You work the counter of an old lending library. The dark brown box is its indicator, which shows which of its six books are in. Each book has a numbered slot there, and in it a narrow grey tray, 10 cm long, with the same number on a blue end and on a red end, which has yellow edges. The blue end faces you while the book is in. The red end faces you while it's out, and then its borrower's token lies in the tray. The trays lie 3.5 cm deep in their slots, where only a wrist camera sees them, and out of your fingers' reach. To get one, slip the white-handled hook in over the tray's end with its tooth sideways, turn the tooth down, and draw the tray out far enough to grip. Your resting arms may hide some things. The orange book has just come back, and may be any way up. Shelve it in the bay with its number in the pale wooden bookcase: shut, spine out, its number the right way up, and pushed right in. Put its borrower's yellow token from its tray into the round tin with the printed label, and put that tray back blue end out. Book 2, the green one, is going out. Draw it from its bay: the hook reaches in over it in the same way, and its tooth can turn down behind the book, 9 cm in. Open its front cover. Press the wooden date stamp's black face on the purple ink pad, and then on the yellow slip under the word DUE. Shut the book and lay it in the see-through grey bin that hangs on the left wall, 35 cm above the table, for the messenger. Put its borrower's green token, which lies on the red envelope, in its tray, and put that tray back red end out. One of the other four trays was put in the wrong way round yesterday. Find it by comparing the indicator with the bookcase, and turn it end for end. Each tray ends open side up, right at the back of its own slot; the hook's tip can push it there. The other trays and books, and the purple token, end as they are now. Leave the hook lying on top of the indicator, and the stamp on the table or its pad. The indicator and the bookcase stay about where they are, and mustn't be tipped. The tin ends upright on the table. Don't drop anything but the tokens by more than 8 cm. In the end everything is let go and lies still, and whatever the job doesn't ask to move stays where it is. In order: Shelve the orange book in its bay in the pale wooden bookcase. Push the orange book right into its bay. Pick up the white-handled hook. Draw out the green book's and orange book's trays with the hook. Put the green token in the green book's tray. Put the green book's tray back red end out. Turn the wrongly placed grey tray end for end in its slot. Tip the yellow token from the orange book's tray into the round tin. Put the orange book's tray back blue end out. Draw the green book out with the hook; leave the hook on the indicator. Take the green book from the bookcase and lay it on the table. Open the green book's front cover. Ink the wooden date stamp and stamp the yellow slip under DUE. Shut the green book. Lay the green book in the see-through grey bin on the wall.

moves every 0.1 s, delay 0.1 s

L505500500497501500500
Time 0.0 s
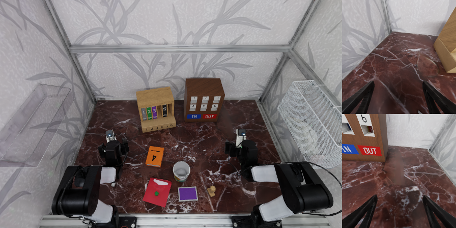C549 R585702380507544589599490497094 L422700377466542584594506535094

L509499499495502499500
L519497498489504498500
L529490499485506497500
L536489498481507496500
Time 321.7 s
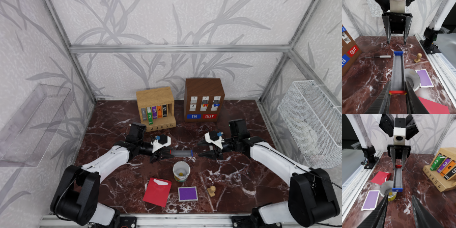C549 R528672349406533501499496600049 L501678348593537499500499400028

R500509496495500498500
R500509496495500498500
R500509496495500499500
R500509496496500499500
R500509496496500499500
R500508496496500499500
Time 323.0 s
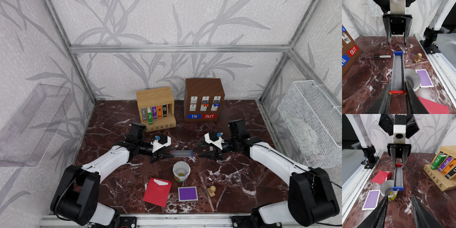C549 R528673349406534500499499600049 L501678348593537499500499400028

R500503498
R500502499
hold
hold
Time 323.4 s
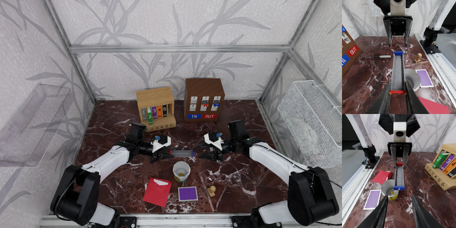C549 R528674349406534499499500600049 L501678348593537499500499400028

R497502499
R494503499
R495503500
R494501502501501501500
R494501504
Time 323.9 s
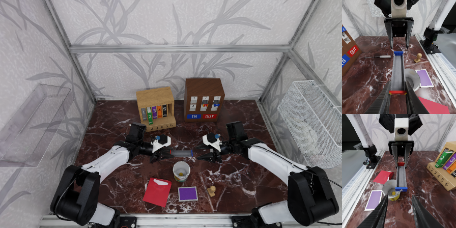C549 R527675347406535498499502600049 L501678348593537499500499400028

R492501503501501501500
R491501504
R491501504
R493500504502501502500
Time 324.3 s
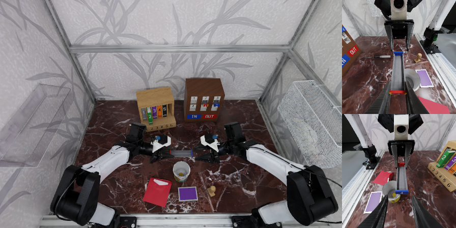C549 R524677347406534498499503600049 L501678348593537499500499400028

R493500505
R492500505
R491500505502501502500
R491500504
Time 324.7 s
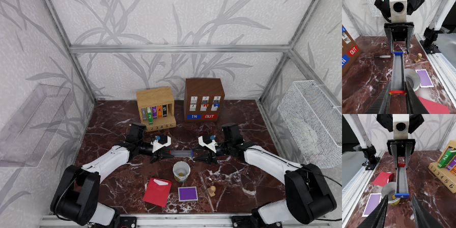C549 R522678347406534497499504600049 L501678348593537499500499400028

R491500505
R492499505
R492499505502501501500
R492499505
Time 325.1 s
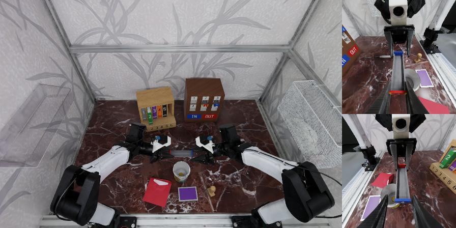C549 R520679347406533497499505600049 L501678348593537499500499400028

R494499504
R496498504502501502500
R498497504503501502500
R499497504503501501500
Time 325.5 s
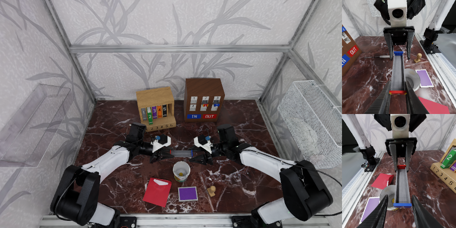C549 R518679347406533497499506600049 L501678348593537499500499400028

R499497504503501501500
R499497504503501501500
R499496504503500501500
R499497503503500501500
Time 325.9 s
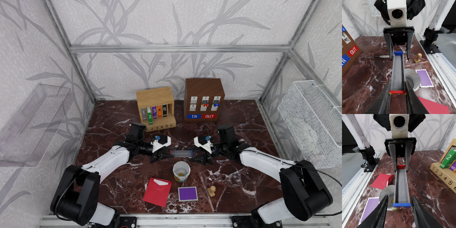C549 R518679347406533498500506600049 L501678348593537499500499400028

R499497503503500501500
R499496503503500501500
R499496503503500501500
R499496503503500501500
R499496503503500501500
R499496503503500501500
R499496503503500501500
R499497503
R499497502
R500498502
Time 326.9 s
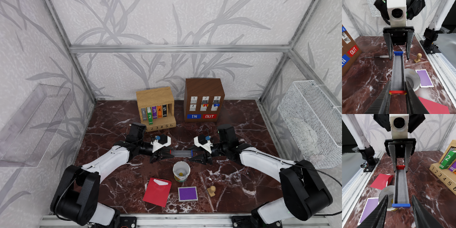C549 R518679348405532498500504600049 L501678348593537499500499400028

R500498501
R500498501
R500498501
R500498501
hold
hold
hold
R500498501
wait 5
R500499501501500500460
R500499501500500500460
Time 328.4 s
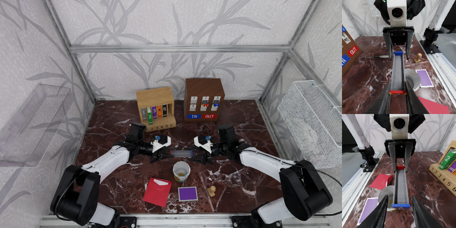C549 R518679348405532498499504600031 L501678348593537499500499400028

R500499501500500500469
R500499500500500500473
R500499500500500500473
R500499500500500500473
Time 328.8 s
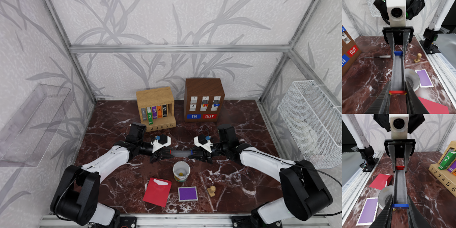C549 R518679348405532499500503600028 L501678348593537499499499400028

L500500501500500501529
L500500501500500500529
L500500501500500500526
hold
hold
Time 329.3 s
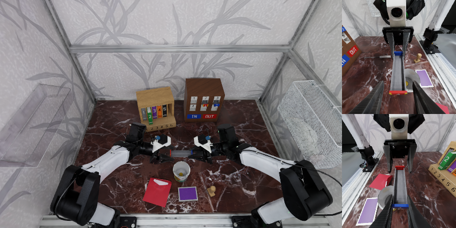C549 R518679348405532499500503600028 L502678348593537499499499400057

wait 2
L495499500
L490497500
L478492499
L470487496
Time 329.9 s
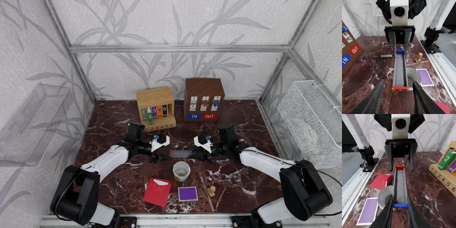C549 R518679348405532499500504600028 L499678350593537501501499400057

L470485493
L474486488499503499500
R501500503500503501490 L486490484498504499500
R502501506500506501490 L493494484498504499500
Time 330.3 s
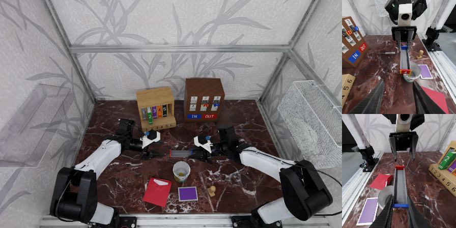C549 R518679348405532499500503600028 L489675352592538503503500400057

R504504513501513502490 L498495487499501498500
R506508518501519502490 L498495492499497498500
R508509524502524503490 L495495497500490498500
R508505529503527504490 L493498501499484498500
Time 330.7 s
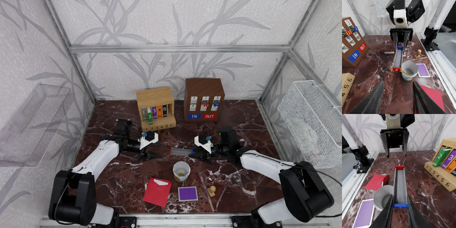C549 R519682352406533512513503599028 L488674350593537505505501400057

R508502532505529505490 L490501506499478499500
R509500533505530506490 L489501512499474499500
R510499534506530506490 L489500517499471500500
R511501534505531506490 L488500520499470499500
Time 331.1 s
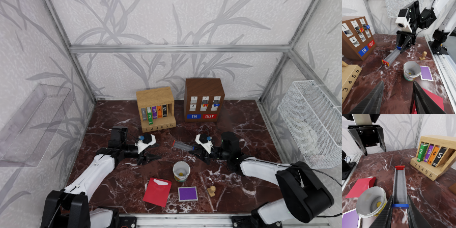C549 R521684359412530537539500592028 L485674350590537524526500403057

R511504534504531506490 L488499520500469499500
R513507533504531506490 L487500519500469499500
R515507533504532506490 L487500518500469499500
R516505533505532507490 L486499519501468498500
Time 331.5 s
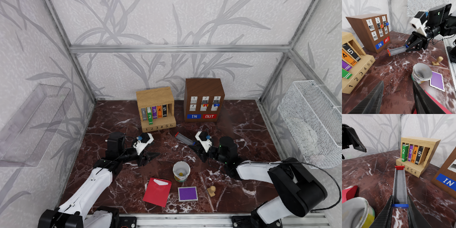C549 R523687368424527560562498579027 L482675354580537548551500414057

R517503532505533507490 L484500519501468498500
R518502532505533507490 L483501518501467498500
R520501531505533507490 L481500519501467498500
R520499532506533508490 L480500518501466498500
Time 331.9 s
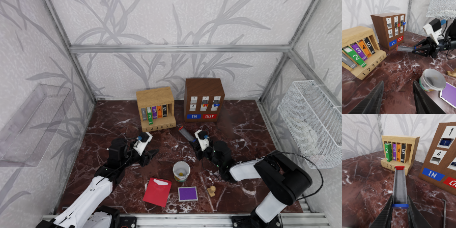C549 R525692375443525578581498559027 L479675357564537567572500431057

R519496534507532508490 L479500518502466498500
R518495533507531508490 L478500517502466498500
R517494533507526507490 L476499516503465498500
R515494532506522507490 L475499516503465498500
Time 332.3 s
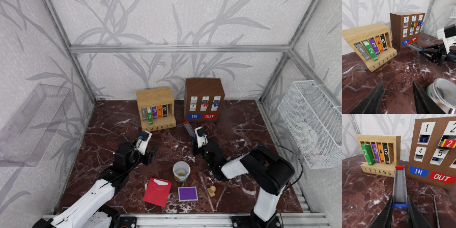C549 R528693385465520591593498536027 L476676361544537582588500453057

R512494530505515506490 L475500514502467498500
R509495527503510505490 L476501512502470498500
R507497522502506504490 L479497511503474498500
R507500515501504503490 L485492508504481498500
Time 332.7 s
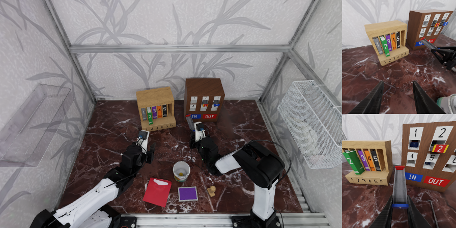C549 R528690393473515595596500527027 L471679363522539589597501476057

R506506512500503502490 L488490507505486497500
R504508509 L491488506505489497500
R503508511 L494490505504491498500
R503506511 L496491504504492498500
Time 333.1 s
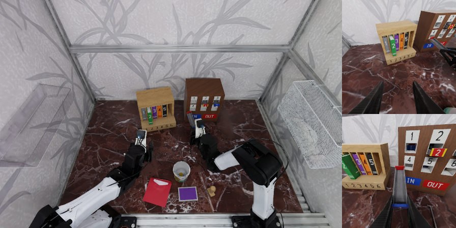C549 R528690397475515596597500525027 L469678365513538592599501486057

R503506510 L497492503504493498500
R503507509 L497493503503494498500
R503507508 L498492503503495498500
R503507506 L498492502503496498500
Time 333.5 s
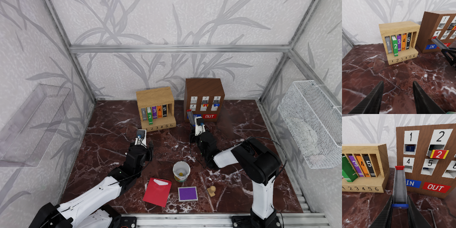C549 R528690399476514596597501525027 L468678365510538592599501489057

R503507504 L499492502503496499500
R503508502 L499493501503497499500
R503508501 L499494501503497499500
R503507501 L499494501503497499500
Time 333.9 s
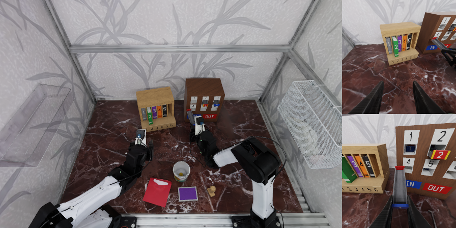C549 R528690400475514596597501525027 L468677365509537592599501490057

R503507502 L499494501503497499500
R503507501 L499494501503497499500
R503507501 L499494501503498499500
R503507501 L500494501503498499500
R503507501 L500495501502498499500
R503507501 L500495501502498499500
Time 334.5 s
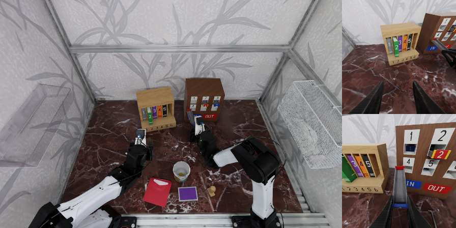C549 R528690400475515596597500525027 L468677365509536593600501490057

R503505501 L499496501502498499500
R503500501 L499496501
R502497501 L500496501
R501497500 L500496501
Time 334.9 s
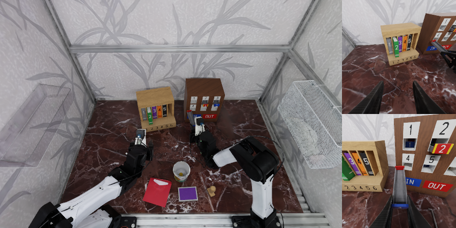C549 R529692400476516596597501524027 L468677365508536593600501491057

R500498500 L500496501
L500496501
L500496501
L500496501
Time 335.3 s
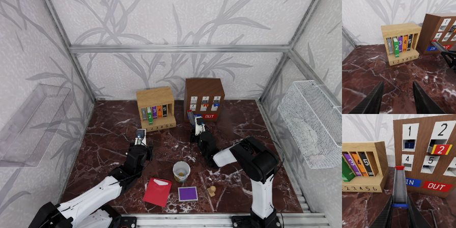C549 R529692400476515596597501524027 L468677365508536593600501491057

L499497501
L500498501
hold
hold
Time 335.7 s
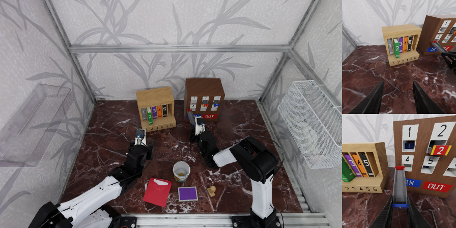C549 R529692401476515596597502524027 L468676366507535593600501492057

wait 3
R503501501500501499490
R506501502
R507501502
R509501503500502499490
R509501503
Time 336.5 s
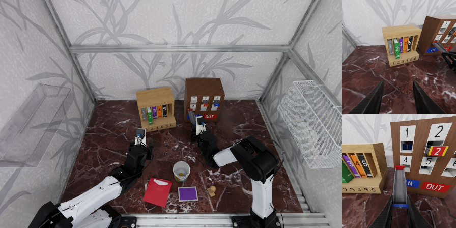C549 R531691401477514596597502522027 L468676366507535593600501492057

R509502503499502499490
R509502503
R509502503499502499490
R509502503499502499490
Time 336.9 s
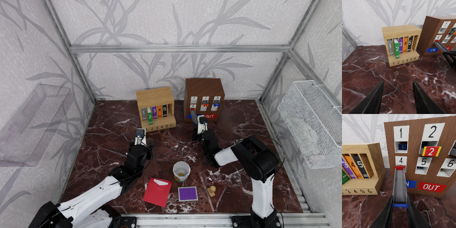C549 R533691403479514597598502521027 L468676366507535593600501492057

R509502503499502499490
R510503503499503499490
R512503504499503499490
R513503504499504499490
